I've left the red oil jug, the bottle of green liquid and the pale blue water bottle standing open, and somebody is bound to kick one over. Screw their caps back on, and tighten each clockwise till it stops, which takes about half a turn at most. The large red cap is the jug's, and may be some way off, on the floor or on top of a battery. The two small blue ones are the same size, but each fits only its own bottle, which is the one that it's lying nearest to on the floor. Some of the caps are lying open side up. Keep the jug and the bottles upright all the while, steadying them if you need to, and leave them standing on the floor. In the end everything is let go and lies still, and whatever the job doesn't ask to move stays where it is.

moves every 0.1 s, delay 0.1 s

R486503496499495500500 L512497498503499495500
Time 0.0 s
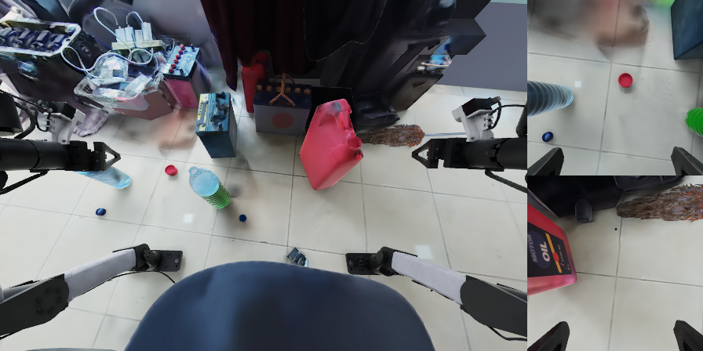C568 R612603310500587549600502497092 L389603312501589546600501496092

R471506491498490500500 L523494495506497491500
R471506490498490500500 L524493495507497490500
R468503486498489500500 L527487494510496488500
R466501484499489500500 L527485496511495487500
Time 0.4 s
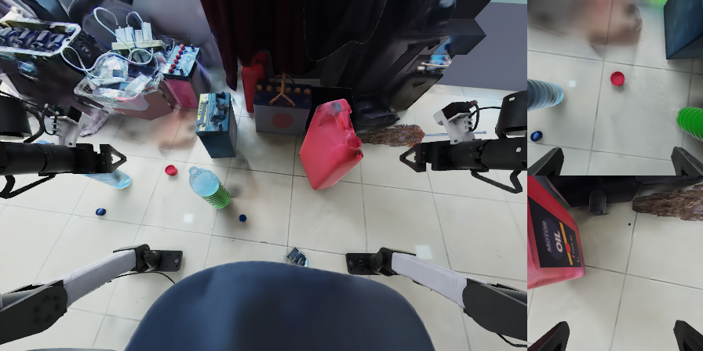C568 R604605309494588546600502508092 L394603310504588548600496499092

R461503482498488500500 L529486496511496485500
R458505480496487501500 L530486496511496484500
R461505480496488501500 L529486496512495483500
R462505480496489501500 L529485497512496483500
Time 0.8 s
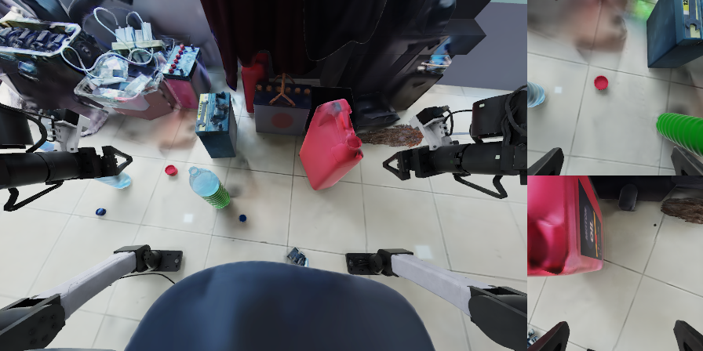C568 R589606306485589543596503527092 L402602307512583555599484502092

R462506480496489501500 L528484497512496483500
R462505480496489501500 L528483498512495483500
R463505481496489501500 L528483498512496483500
R463506483497489501500 L526483498512495483494
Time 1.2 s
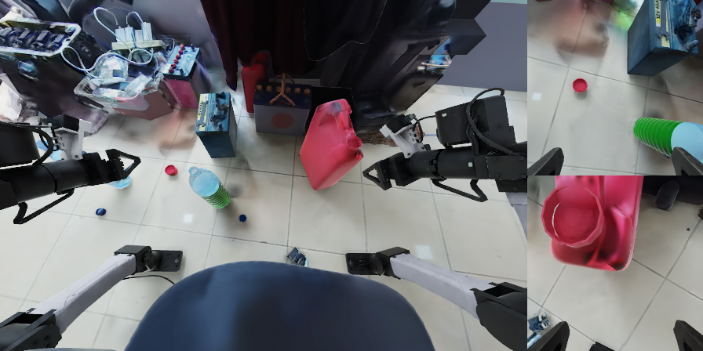C568 R574608302477590537590505543092 L411600304521576561596471503092

R462507484496489501500 L523482498512495483494
R462508487496489501500 L522481499512494484500
R460509490497488502500 L521480500513494484495
R459508492498488503500 L519480500513493484495
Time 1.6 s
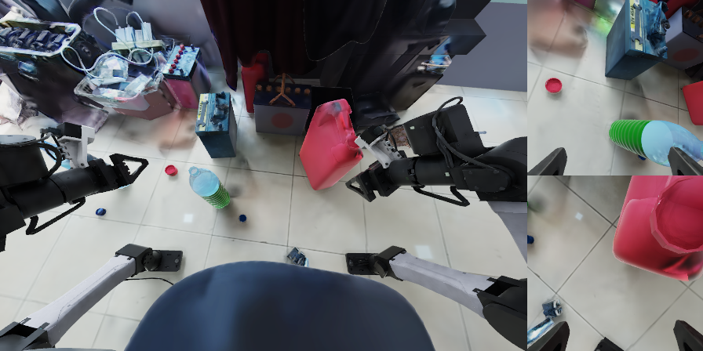C568 R562610297472591529582507557092 L419599302531568567590457502085

R457507493499488504500 L517480501513492484500
R455508493499487504493 L515478501513492483494
R453508492498486505493 L515477502513492483494
R453509492498486505500 L513477502513492483500
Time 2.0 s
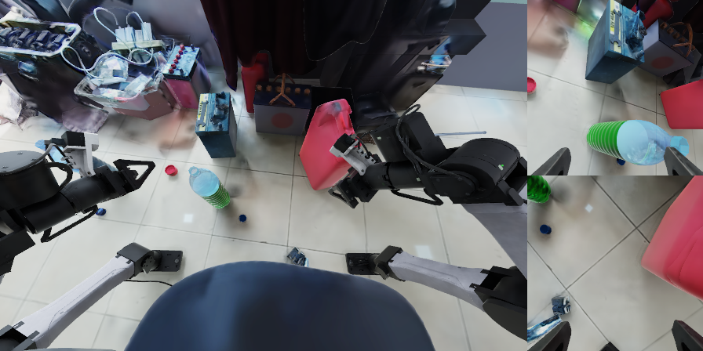C568 R549613294467591523571508570086 L425597299537558572584446501077

R452509491498485506495 L513476501513492483494
R451508490498484507495 L512475501513491482494
R452507490499483507500 L511475501513491482500
R451508490499482507494 L510474502512491481495
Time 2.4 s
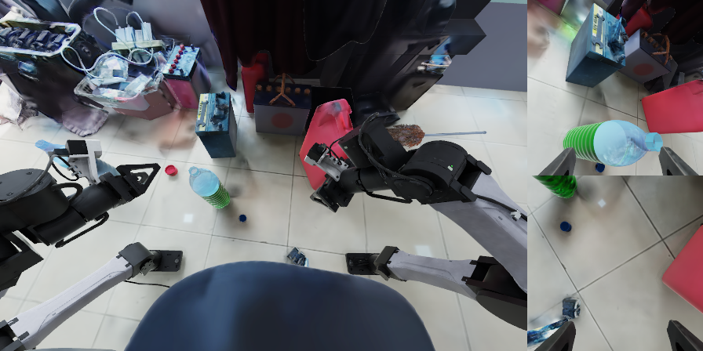C568 R535617291462591516560511579081 L432595297543547577576435497071

R450509490500481508494 L508473502512490480495
R452507491500481508500 L507473502512491480500
R452508491501480508494 L507474501512491480494
R452509491501480508494 L505473500512491479494
